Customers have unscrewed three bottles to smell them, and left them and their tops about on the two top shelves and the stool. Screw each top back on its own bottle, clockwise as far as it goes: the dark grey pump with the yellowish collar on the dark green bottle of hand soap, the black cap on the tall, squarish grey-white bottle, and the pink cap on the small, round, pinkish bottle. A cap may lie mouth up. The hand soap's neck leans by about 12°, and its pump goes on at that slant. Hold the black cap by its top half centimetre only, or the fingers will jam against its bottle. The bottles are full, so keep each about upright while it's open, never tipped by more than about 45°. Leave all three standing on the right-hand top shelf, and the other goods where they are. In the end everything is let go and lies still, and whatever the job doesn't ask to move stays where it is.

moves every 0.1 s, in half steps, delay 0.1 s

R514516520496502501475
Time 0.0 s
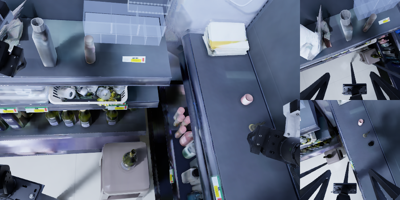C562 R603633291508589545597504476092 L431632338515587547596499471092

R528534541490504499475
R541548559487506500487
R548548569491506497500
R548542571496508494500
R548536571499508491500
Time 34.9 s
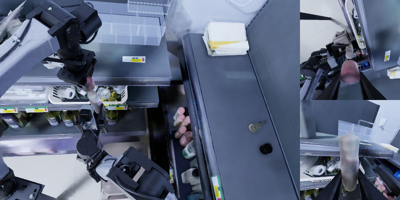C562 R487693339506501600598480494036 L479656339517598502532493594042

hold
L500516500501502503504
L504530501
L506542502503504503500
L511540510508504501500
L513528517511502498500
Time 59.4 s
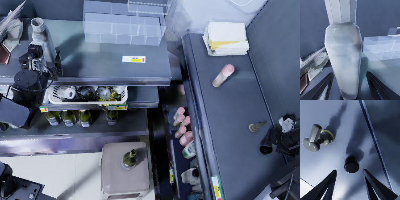C562 R657698307497600507591505459064 L441670376503500600600503497076

R508530494494502498500 L491486520506496494500
R506530494494504498500 L494488513506496494500
R506532494494504500500 L493488508506498494500
R506530494494504500500 L492492504504498493500
R506530494494502500500 L492490504504498493500
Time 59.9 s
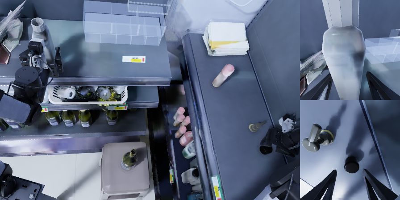C562 R657698307497600506591506459064 L441669378502499600600503498076

R506528494494504498500 L492488504506498494500
R508524494494504498500 L492488504506498494500
R508518496 L495488502506498496500
R508508496 L499490502506498496500
R510504497 L499490502
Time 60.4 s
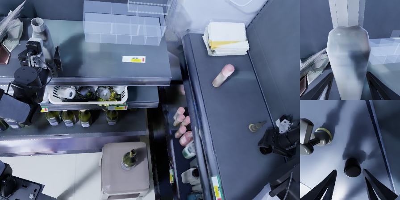C562 R657702307496600504591506458064 L440669378501498600600501499076

R509502499 L499494502
R507502498
R506502500
R506502500
R504500499
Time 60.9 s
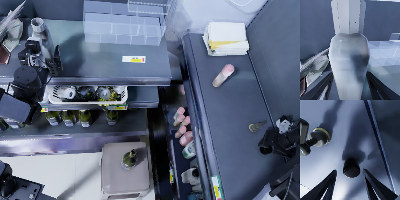C562 R657702306497600503590504458064 L440667379501496600600500499076

R504500499
hold
hold
hold
hold
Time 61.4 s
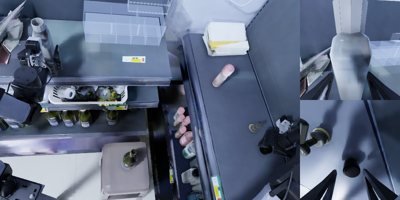C562 R657702306497600503590504457064 L440667379500496600600500500076

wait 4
R504500501501500498460 L500502500497500501460
R504500501500500500460 L500502500497502501460
R502500501502500501460 L500502500497502501460
R501500503502500501460 L501502498497502501460
R501500503502500501460 L501502498497502501460
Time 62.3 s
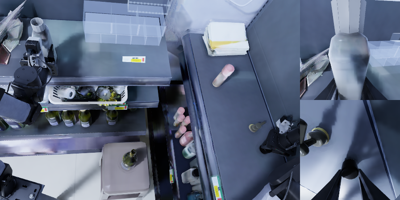C562 R657702306497600503590504457040 L440667379500496600600500500043

R502500501502500501460 L501502498497502501460
R486478504500494500490 L503488499
R472456507498490499490 L500472500
R450446510496484501490 L501444498
R430436512494478500490 L501416498
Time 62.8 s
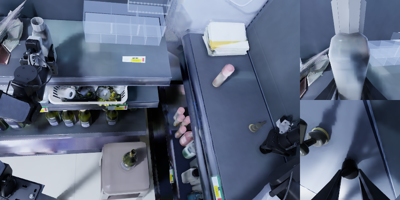C562 R657702306497600503590504457040 L440667379500499600600500500043

R428434511494476500490 L501412498507500498490
R411432512493472502490 L528402493515504493490
R396430509491468501490 L554390485524506487490
R391430505489466501490 L568380481529508484490
R390430500489466501490 L579382472532508479490
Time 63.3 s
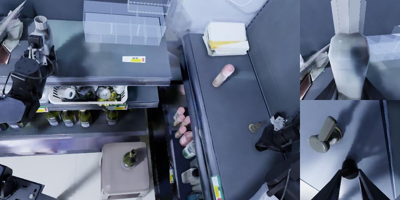C562 R651701309497600501594504465040 L443666376502511599600504498043

R395430498490466503490 L574386470534504474490
R395432492490468503490 L570390467536500470490
R411436489490472503490 L546392476536498470490
R408436485490472503490 L544394471536496468490
R404434484488470504490 L545398467534496467490
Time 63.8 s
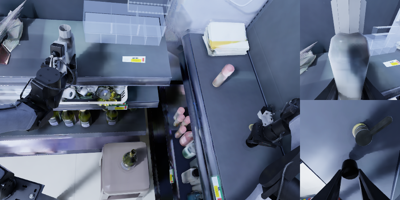C562 R640697312497600500597503478040 L460665370512512599599501488043

R395432481488468504490 L557402458533496465490
R405434480488470504490 L548402466533498465490
R404434478490470505490 L545408467533498465490
R403434473489470507490 L545412469531496464490
R395432473489468509490 L555418464529496464490
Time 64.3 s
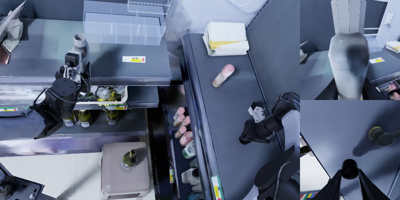C562 R631694313496600498599504489040 L472664362516510598599498484043

R405434474489472507490 L548424470529498465490
R404434471489470507490 L553432474526498467490
R399434468490470509490 L554434478524496468490
R391432465490468509490 L564434473524496466490
R402434466490472509490 L558424480524498466490
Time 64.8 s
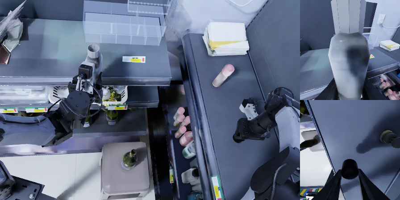C562 R622691314495600496600505500040 L484667355520509598598498480043

R402434466492472510490 L558426480525498464490
R400436466494472513490 L557432481522496465490
R390434464495468515490 L567440476522496467490
R398436463495472513490 L556440479519496469490
R398434463495472513490 L557446475519498469490
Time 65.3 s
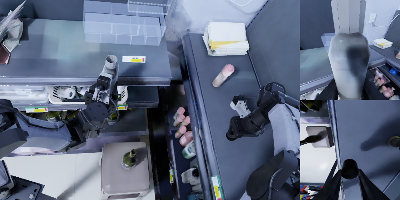C562 R613687315494600496599506512040 L497670349525508596597499475043

R397436461495472513490 L555450476517496468490
R389434460497468516490 L563460471517496470490
R400440457495472515490 L553458476514496471490
R400440457495472513490 L551462473514498471490
R399440455496472511490 L549468474512496470490
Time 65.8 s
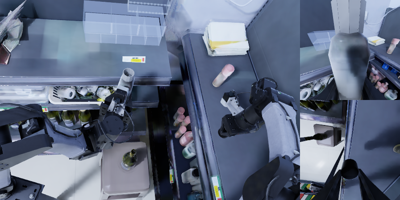C562 R603682316492600498597509523040 L509675343530508595595501470043

R391438454496468511490 L557478469510496472490
R402440454496472511490 L548474472510496472490
R404442452497472509490 L546478469508498471490
R405446451497472509490 L543486473508496471490
R395444449497468508490 L551498469506496470490
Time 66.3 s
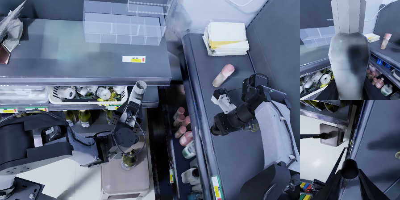C562 R594678316490600500594509533040 L519681336533509594594503467043

R407446451497472508490 L543490474506496470490
R418450449496470505490 L542484476506498470490
R429454448496468505490 L541478480507496468490
R430456446494462504490 L547484480507496468490
R427454448497458503490 L553494476505500472490
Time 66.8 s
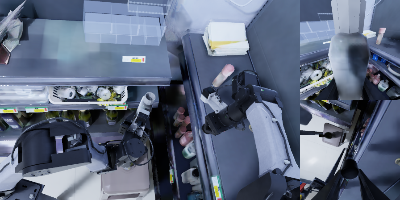C562 R585676316490599502589508545040 L528690331536510593593505464043

R436456446497446503490 L561498470507502475490
R449458446497436501490 L567498470507502475490
R457462447497426501490 L574498470508504475490
R459464446497436501490 L554484478508502475490
R459464446497434501490 L554486478508502477490
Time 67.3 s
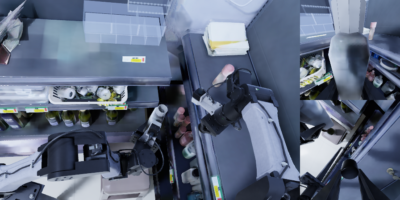C562 R581674317491600503574505567040 L540700325542511590590506458043

R459464446497430501490 L558488478509504480490
R459462448497422501490 L575494473511506480490
R459462448497434501490 L560488474510506482490
R461462448497432501490 L559490469510508484490
R461462448497430501490 L563490469510510484490
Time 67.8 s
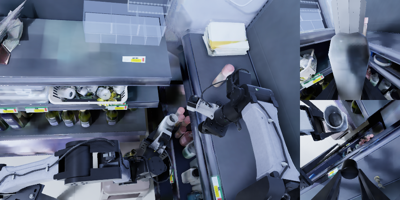C562 R581675317493600502548502588040 L550707321546510588588508454043

R459462448497426501490 L576494469512512483490
R459462448497436501490 L563492471510512484490
R461462448497440501490 L555490468510512484490
R461462448497444503490 L548482472510510484490
R459462448497448503490 L549476474510510482490
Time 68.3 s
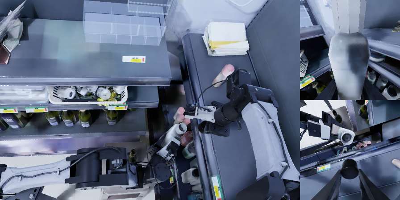C562 R580675317494600502518499598040 L560715317551508586585513449043

R461462448495454502490 L544474475508510482490
R461462448495460502490 L537472477508508482490
R461462448494464504490 L535468478507508479490
R461462448494468504490 L532466479507506479490
R461462448494470504490 L530464481505506479490
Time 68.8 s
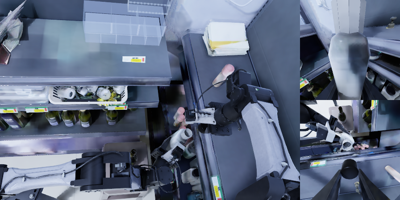C562 R580674317495600503500497600040 L565718315554507584582516446043

R461462448494472504490 L530464481505506479490
R461462448494474504490 L530464481505506479490
R461462448494476504490 L525464481505506479490
R461462448492480504490 L520464484505506480490
R461462448492484504490 L515460486505504480490
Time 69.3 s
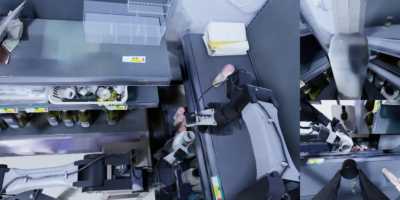C562 R580674317495600503491497600040 L568720314556506583581517444043

R461462448492486506490 L517458489503504478490
R461462448492486506490 L515456488503504478490
R464466450492488506490 L515456488503504478490
R473476455490492505490 L515458488503502478490
R485490463489498502490 L511460491501502477490
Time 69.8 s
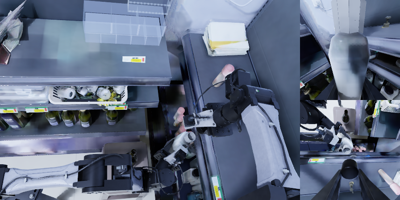C562 R576670315494600504485495599040 L568719313557506582581517443043

R493502472489500502490 L508466494502502482490
R497506484491500501490 L502476501501500485490
R499504491 L499486504501500492490
R499504496 L499492504
L499498504
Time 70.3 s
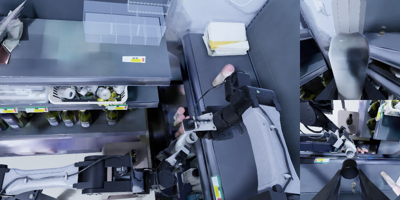C562 R575669311493600500484499599040 L570715311558500582581511443043

R501504503 L499500504
L499502504
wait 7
R497518503500500500504
R492534506
R490544509502498501500
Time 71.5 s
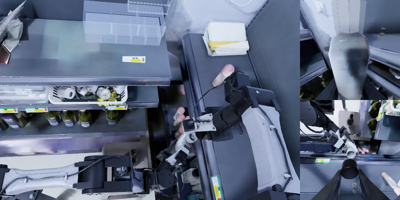C562 R575671310493600498484501599040 L570715311558499582581510443043

R489542520506496500500
R493534525509498499500
R495528526509498499500
R498524525508500501500
R499526523506500500500
